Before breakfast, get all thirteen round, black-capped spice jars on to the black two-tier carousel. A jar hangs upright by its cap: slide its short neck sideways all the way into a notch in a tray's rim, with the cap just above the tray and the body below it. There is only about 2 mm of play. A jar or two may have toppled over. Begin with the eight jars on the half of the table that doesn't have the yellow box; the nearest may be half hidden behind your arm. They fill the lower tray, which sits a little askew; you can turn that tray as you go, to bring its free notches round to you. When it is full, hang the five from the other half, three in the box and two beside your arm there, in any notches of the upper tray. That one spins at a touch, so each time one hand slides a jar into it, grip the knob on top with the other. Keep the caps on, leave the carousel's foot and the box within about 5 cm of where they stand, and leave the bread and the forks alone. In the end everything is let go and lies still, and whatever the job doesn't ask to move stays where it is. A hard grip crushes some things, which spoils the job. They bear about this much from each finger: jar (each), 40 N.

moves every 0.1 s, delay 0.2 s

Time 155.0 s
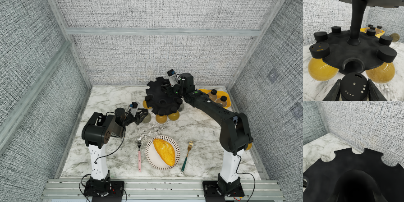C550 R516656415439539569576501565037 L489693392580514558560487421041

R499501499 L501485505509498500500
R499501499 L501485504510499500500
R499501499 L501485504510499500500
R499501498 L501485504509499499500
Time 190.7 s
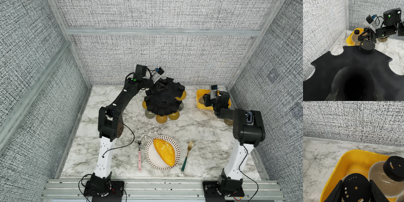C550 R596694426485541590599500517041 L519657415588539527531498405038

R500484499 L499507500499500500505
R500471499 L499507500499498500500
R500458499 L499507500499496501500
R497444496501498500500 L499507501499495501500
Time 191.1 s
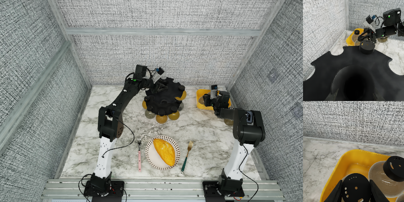C550 R596694426485543589599501517041 L519657415588539528531498405038

R495435495503496500500 L498507501499494502500
R495447494502496500500 L497507502499494502500
R484460486501491500500 L497507502499494503500
R474471477499486500500 L497507502498494503500
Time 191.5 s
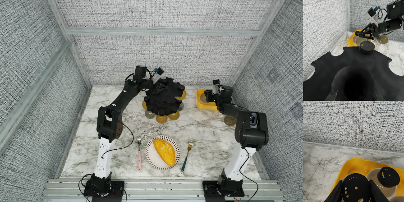C550 R595677427484541590598500518041 L519657415588537531534498406038

R467473472498483500500 L497507502498494503500
R463472467500480500500 L496506502498493503500
R458476463500477500500 L496507502498492503500
R461484465500478499500 L497507502498492503500
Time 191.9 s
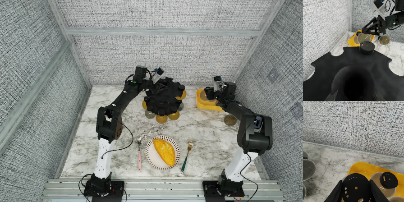C550 R590671423475542587596501527041 L519657415587537532536498407038

R461491463499477499500 L497507502498492503500
R460493461498476499500 L496506502498493503500
R465494464498479500500 L496507501498493503500
R463489463499478500500 L496506501498493503500
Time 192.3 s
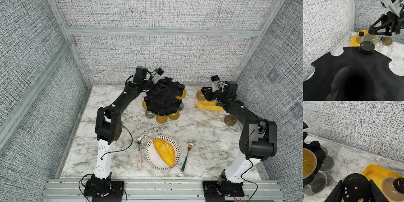C550 R579667414457542580588502547041 L519657415585537537540498409038

R461488460500476500500 L496506501498493503500
R466490463500479500500 L496507501498494503500
R464488461500478501500 L496507501498493503500
R463488459500478501500 L496507501498493503500
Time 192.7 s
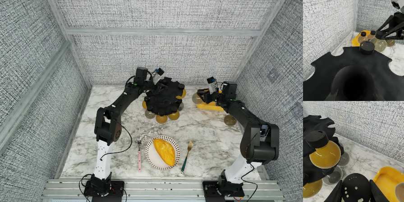C550 R571664408445542572580502560041 L519657415584537540544498410038

R464489459499478501500 L496507501498493503500
R462488460500479501500 L496507501498494502500
R463488464500481501500 L496506501498494502500
R465487468500483501500 L496507501498494502500
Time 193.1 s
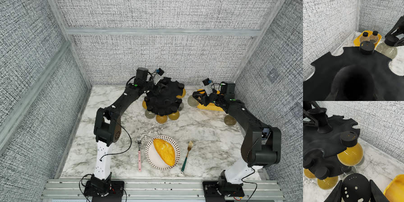C550 R561662400433543561568503573041 L519657415582537543547498412038

R470486472501485501500 L497507501498495502500
R479484477501489501500 L497507501498496502500
R483483486503492501500 L497506500498497502500
R485483491503494501500 L498506500498498502500
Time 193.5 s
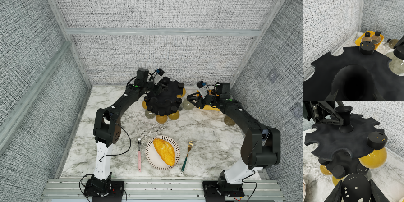C550 R552663394426544551559505581041 L519657415580537546550498414038

R485484495503495501500 L498506500498498502500
R487487497502496501500 L499506499
R489492498501497501500 L499506499
R490496499 L499506499
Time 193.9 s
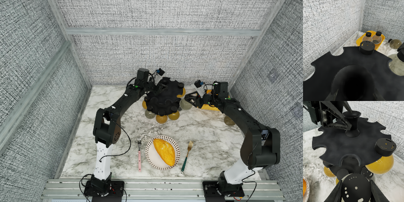C550 R549659394424543550556502583041 L519657415580538547552498414038

R490499501 L499506499
R492499501 L500506499
R494497500 L500506499
R497496499 L500506499
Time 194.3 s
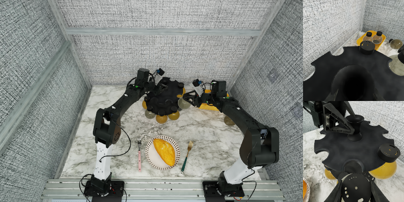C550 R546659395424543549555503584041 L519657415579538548552498415038

R497495499 L500506499
R497496498 L500506499
R497496498 L500506499
R498497498 L500505499
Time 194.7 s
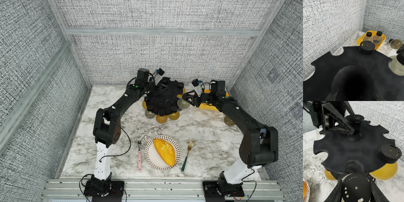C550 R546659395424543549555503583041 L519657415579538548552498415038

R498497498 L500505499
R499497499 L500505499
R499497499 L500504500
R499497499 L500504500
R499497499 L500504500
R499497499 L500504499
R500498499 L500504499
R500498499 L500504500
R499498499 L500504500
R500498499 L500504499
L500504499
L500504500
R495499501 L500504500
R490499503 L500504499
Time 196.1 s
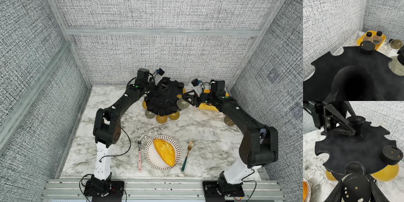C550 R545659395423542548554503584041 L519657415579538548552498415038

R487500505500499499500 L500504500
R488502508 L500504499
R491504508 L500504500
R490504507 L500504500
R489504506 L500504500
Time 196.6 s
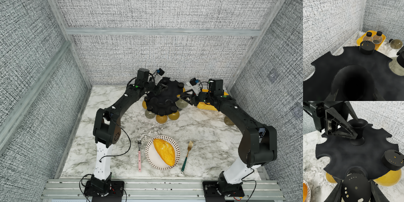C550 R543658396424543548554502584041 L519657415579538548552498415038

R489504507500499500500 L500504500
R488503507 L500504499
R488502508 L500504500
R489501507 L500504500
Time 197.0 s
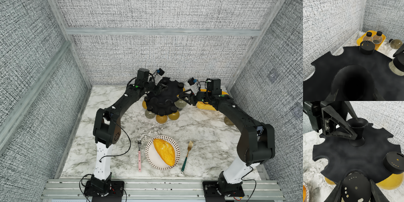C550 R541659397424544548554502584041 L519657415579538548552498415038

R491501505 L500504500
R493501504 L500504500
R495501503 L500504500
R495500503 L500504500
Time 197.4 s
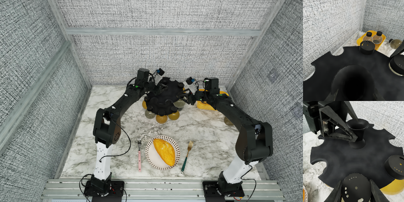C550 R539659398424544548554502584041 L519657415579538548552498415038

R495501503 L500504500
R495501503 L500504500
R496501502 L500504499
R498501501 L500504500
L500504500
L500504500
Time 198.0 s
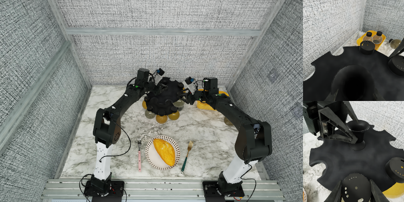C550 R538659399424544548554502584041 L519657415579538548552498415038

R499500500500499500528 L500504500
R500500499500499500528 L500504499
R508501496499501499518 L500504500
R517506492498503498500 L500504500
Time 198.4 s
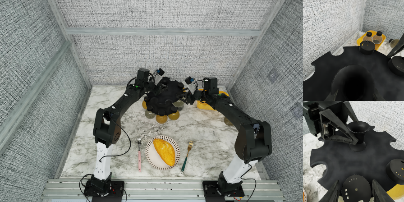C550 R537658399422541547552501585067 L519657415579538548552498415038

R530509486497507498500 L500504499
R542511480497510498500 L500504499
R538507481498509498500 L500504499
R539506487500510498500 L500504500
